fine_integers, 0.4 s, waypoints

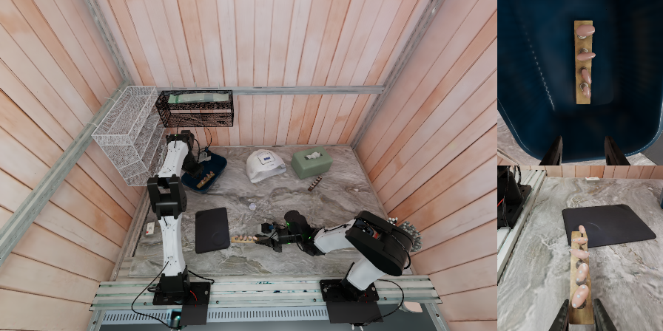R 175 22 59, 6 90 -42, 100 -5 3, 22. L 476 311 98, 7 -5 -100, -64 -77 0, 38. Camera -113 62 871, 64 -1 -77, -2 -100 0
17522,2173,5948,-15619,-15128,-10283,2195,47572,31060,9837,29299,-10523,1302,3756

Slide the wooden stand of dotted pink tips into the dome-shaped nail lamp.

26967,-4412,7033,-20041,-11520,-12312,0,47569,31068,9834,29306,-10491,1328,3794
